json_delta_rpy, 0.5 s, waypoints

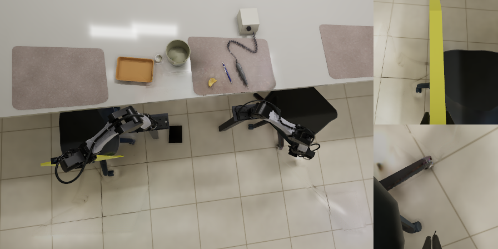R -262 -730 -350, 0 -24 -97, -85 51 -12, 0. L -158 731 125, 2 64 -77, 100 1 4, 11. Camera -225 244 1379, 14 -10 -98, -12 -99 9

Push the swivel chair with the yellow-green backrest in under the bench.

{"right": {"position": {"x": 43.9, "y": -24.8, "z": 6.6}, "rotation": {"roll": -2.1, "pitch": -4.2, "yaw": 5.7}}, "left": {"position": {"x": -3.9, "y": 9.3, "z": 0.8}, "rotation": {"roll": 1.5, "pitch": 0.0, "yaw": -0.6}, "grip": 0.00}}
